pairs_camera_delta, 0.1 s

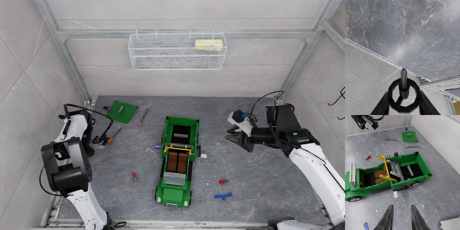R 209 73 746, -73 4 68, 44 -74 51, 26. L -404 193 873, -37 75 54, 66 62 -42, 41. Camera 899, 0 -63 -78

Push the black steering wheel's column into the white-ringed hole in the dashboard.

R: position x=-37 y=-11 z=-24 rotation rx=+4.9 ry=-7.8 rz=-0.8 grip=-1 | L: position x=+33 y=-17 z=-7 rotation rx=+10.2 ry=+6.7 rz=+0.1 grip=-41
